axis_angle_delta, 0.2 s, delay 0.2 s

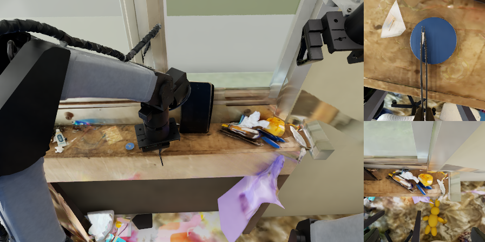R 281 -275 306, 48 -2 -88, 1 -100 2, 93. L 286 54 30, 12 3 -99, 25 -97 0, 5. Camera -82 3 539, 68 -2 -73, -3 -100 0

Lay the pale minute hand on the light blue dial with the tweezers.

right position: 0.0 0.0 0.0; rotation: 0.80 -0.13 0.58 0.1
left position: -0.1 0.0 1.8; gripper: 0.3
